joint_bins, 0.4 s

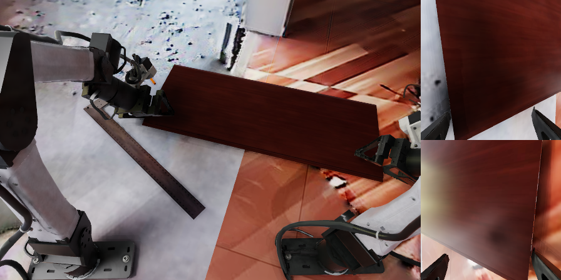R joints -60 91 47 -53 -36 -43, 197 -387 48, 47 38 -80, -19 -84 -51, 92. L joints -5 102 59 -32 33 6, 345 128 44, 18 -56 -81, -31 -81 50, 92. Camera -106 2 617, 54 -2 -84, -2 -100 1

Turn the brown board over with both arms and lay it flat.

141 113 155 101 126 149 255 143 141 160 95 116 179 214
